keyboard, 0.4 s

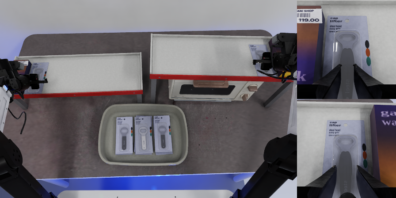R 442 611 499, 0 75 67, 100 1 -2, 28. L -475 729 492, -2 75 66, 100 -1 4, 18. Camera 873, 0 88 48, 100 0 0

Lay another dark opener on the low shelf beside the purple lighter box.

R> x1 L> r1 s2 z13
